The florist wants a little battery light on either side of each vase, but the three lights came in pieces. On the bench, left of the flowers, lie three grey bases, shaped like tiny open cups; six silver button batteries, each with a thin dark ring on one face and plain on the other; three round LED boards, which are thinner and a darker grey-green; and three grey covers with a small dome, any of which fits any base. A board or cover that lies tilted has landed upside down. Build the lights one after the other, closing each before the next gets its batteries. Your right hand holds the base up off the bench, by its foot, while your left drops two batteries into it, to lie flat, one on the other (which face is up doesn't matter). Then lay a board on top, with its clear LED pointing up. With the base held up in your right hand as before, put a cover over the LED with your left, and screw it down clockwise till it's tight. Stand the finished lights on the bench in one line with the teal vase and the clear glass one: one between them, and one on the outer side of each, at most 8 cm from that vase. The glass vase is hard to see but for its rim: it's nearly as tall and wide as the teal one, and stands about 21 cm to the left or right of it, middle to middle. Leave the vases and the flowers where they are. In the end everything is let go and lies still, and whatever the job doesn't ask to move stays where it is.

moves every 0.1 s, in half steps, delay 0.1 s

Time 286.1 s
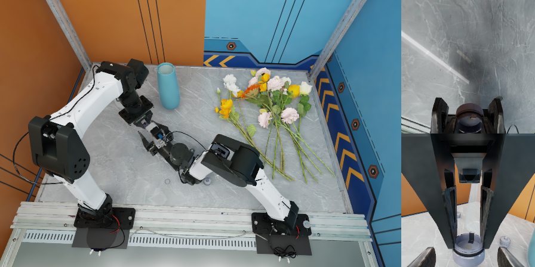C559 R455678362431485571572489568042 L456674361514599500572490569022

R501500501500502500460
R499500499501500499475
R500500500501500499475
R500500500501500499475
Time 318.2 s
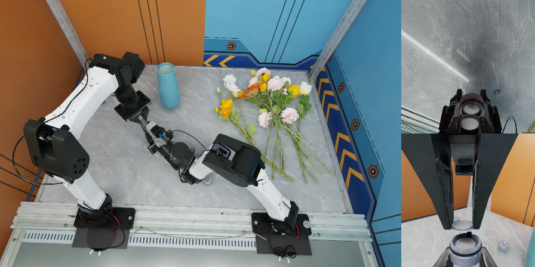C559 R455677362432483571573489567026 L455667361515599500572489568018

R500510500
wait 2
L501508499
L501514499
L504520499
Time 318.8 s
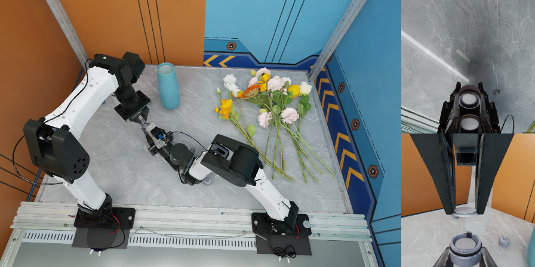C559 R455678362432484571573489568026 L455668361515599500572489568018

L503522500
L506520503
L507518502
L507512502
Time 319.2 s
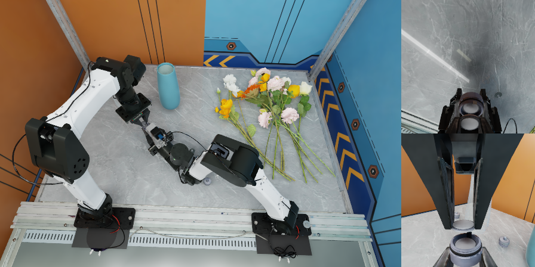C559 R455678362432484571573489568026 L455671361514599500572490569018

L506508500
L504504499
L503504497
L503504497
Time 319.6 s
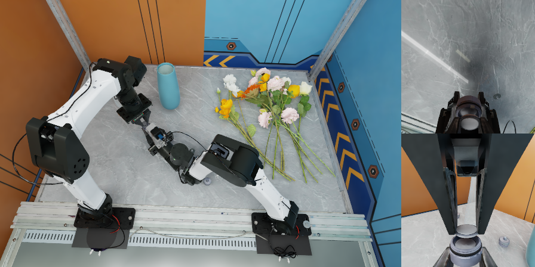C559 R455678362432484571573489568026 L455672361515599500571489569018

L503504497
hold
hold
hold
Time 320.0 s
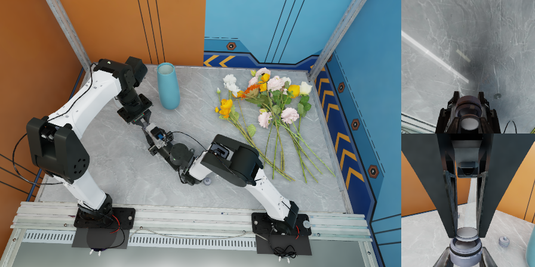C559 R455678362432484571573489568026 L456672361514599500572490569018

hold
hold
L499500499500500500514
L499500499500500500508
L500500500500500500505
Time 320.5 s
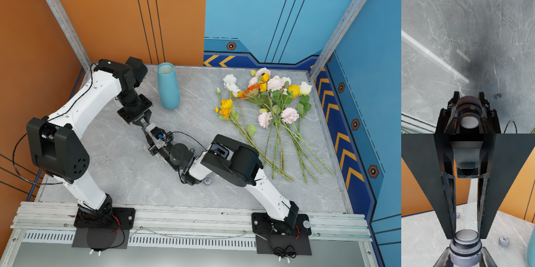C559 R455678362432484571573489568026 L456672361514599500572490569028

hold
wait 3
L496476501
L493454501
L493456501
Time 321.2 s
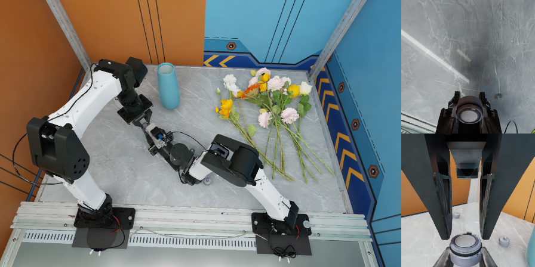C559 R455678362432484571573489568026 L456670361515599500572489569026

L494470500
R517500525500506500490 L493494493494500503500
R535500549500512500490 L495498494494500503500
R551500570500516500490 L496498498
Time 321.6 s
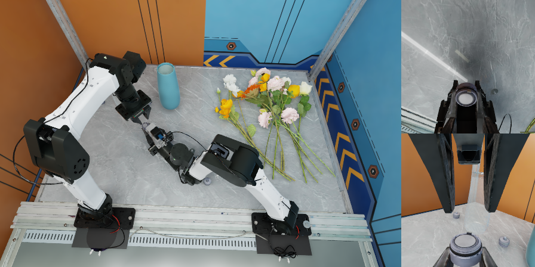C559 R455678363432484572573489567026 L456667361515599501572489569026

R544500560500514500490 L496498501
R547500560500514500490
R547500557500514500490
R556500566500516500490 L499504501
